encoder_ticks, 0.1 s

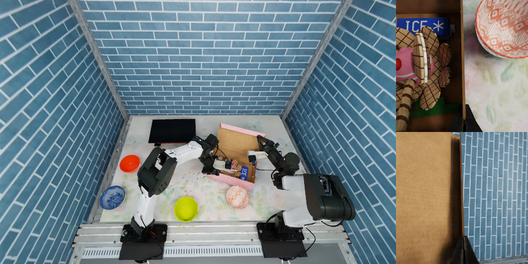R joints -4 85 20 76 -31 -94, 376 -244 234, 88 45 15, -21 7 98, 2. L joints -41 116 84 -46 31 64, 259 -39 74, -21 -50 -84, -94 33 3, 2. Camera -135 77 889, 64 -2 -77, -1 -100 1
2004,3015,2276,2912,1697,984,2,1583,3373,3009,1523,2398,2778,2

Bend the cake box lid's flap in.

2013,3011,2267,2935,1712,981,0,1584,3376,3012,1522,2393,2770,0
